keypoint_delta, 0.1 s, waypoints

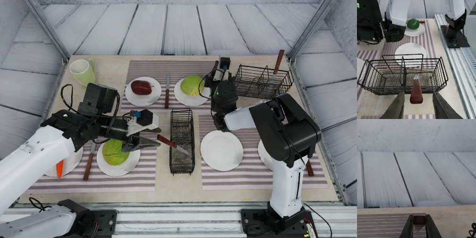R 156 543 532, 7 -10 99, 100 0 -7, 16. L -62 512 215, 87 50 0, 0 0 -100, 40. Camera 712, 0 88 47, 100 0 0

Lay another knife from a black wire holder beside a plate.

R500511496508507501497506501 L500504501501498497499500506
